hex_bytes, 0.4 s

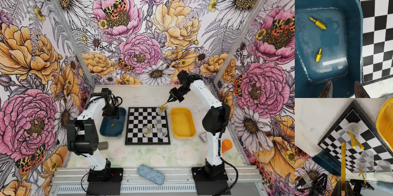R 156 687 545, -54 84 3, 59 41 -70, 6. L -212 754 449, 20 98 9, 97 -19 -14, 32. Camera 879, 0 77 64, 100 -1 0

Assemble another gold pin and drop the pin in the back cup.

8118067FE7FD80580BFFF7B472489988B7EA9BEA69
